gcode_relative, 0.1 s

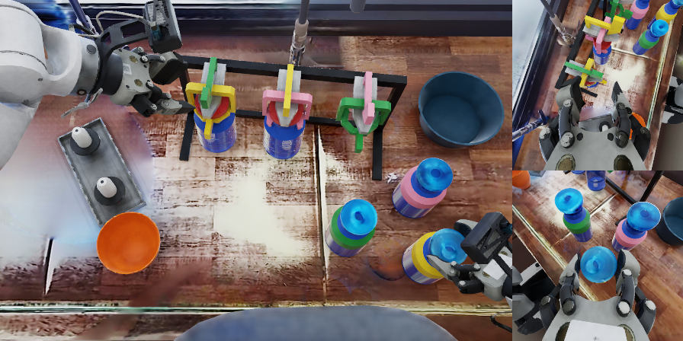R 354 -282 130, 60 59 -55, 70 -71 0, 64. L 558 133 261, 20 -72 -67, -96 -27 0, 51. Camera 166 20 893, 38 0 -92, 0 -100 0

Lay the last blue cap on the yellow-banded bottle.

T1 G91 G1 X0.0 Y0.0 Z0.0 A0.0 B0.0 C0.0 S56.8
T2 G91 G1 X0.0 Y0.0 Z0.0 A0.0 B0.0 C0.0 S50.3
